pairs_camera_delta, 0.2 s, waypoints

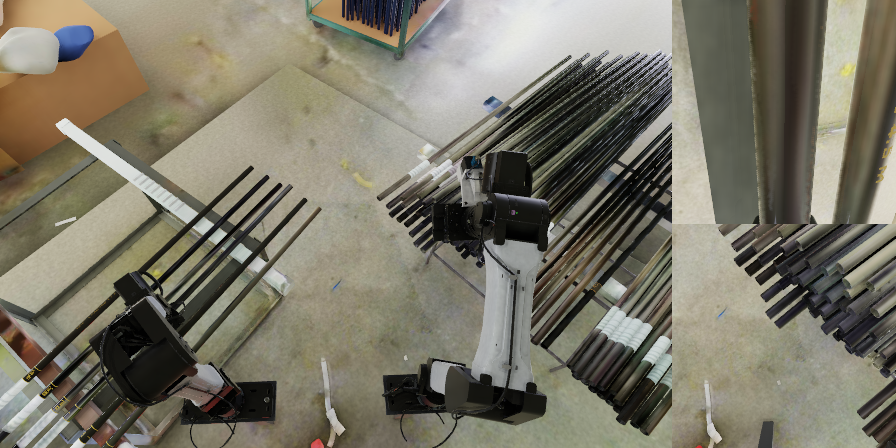R 246 -3 758, 0 2 100, 100 -4 0, 95. L -447 244 997, -28 28 92, -76 -65 -3, 18. Camera 978, -1 -50 -86

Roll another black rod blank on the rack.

R: position x=+0 y=+0 z=+0 | L: position x=+17 y=+22 z=+3 rotation rx=-6.0 ry=+6.5 rz=-3.7 grip=+19
